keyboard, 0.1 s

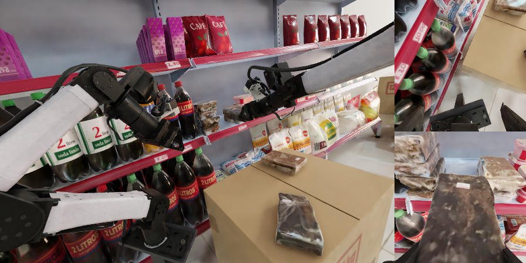R 186 169 648, -41 41 81, 89 -2 46, 76. L -116 170 445, 36 82 45, 78 0 -63, 92. Camera 827, -6 30 95, 98 18 0

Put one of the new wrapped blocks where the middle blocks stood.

R> a8 f1 w14 x41
